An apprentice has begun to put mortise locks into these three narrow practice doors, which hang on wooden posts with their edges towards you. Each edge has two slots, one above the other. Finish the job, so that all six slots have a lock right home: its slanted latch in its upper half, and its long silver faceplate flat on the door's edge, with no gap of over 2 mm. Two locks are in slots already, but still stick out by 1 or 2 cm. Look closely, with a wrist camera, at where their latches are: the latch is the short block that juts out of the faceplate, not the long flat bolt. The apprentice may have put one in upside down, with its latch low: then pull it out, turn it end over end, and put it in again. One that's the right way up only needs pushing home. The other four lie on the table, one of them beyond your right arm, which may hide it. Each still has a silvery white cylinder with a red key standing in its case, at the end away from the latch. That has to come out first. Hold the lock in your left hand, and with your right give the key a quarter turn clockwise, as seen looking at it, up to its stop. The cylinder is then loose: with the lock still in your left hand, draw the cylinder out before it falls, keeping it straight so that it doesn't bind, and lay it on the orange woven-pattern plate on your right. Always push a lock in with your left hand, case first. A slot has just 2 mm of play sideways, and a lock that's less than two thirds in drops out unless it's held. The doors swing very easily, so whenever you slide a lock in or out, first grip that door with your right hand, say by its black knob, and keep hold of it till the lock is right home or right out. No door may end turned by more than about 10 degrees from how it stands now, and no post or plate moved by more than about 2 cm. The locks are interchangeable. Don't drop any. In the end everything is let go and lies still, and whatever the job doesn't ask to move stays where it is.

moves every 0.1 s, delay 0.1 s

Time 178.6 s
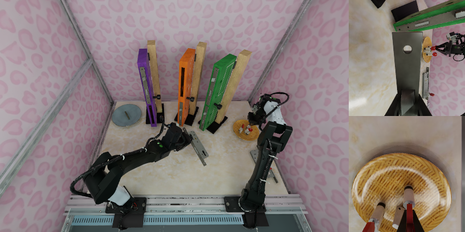C551 R633707400499599510598503479006 L525680355567553552557418511020

R508498495498502494495
R508498495498502494495
R508498495498502494495
R508498495498502494495
R507498495498502494495
R506498495498502495495
R504498496499501496495
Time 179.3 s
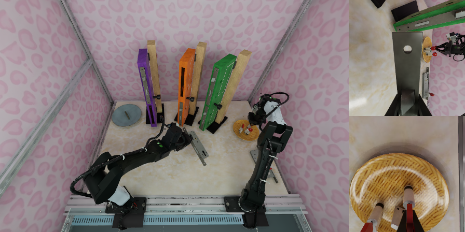C551 R634707399501600510597501477006 L525680355567553552557418511020

R502498497
R500499498
R498498500
R498498501
